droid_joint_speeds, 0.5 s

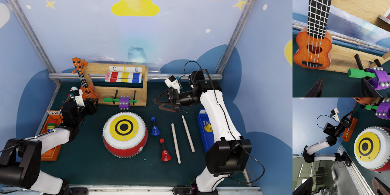R joints 5 94 96 -79 -70 -5, 298 -125 331, 1 94 -34, 32 -32 -89, 95. L joints -6 87 37 34 6 -21, 436 232 177, 94 -22 -27, -11 -92 38, 62. Camera -130 -60 893, 64 -1 -77, 0 -100 1

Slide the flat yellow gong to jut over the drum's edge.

[0.00, 0.00, 0.00, 0.00, 0.00, 0.00, 0.00, -0.25, -0.25, 0.31, -1.10, -0.02, -0.45, 0.37]
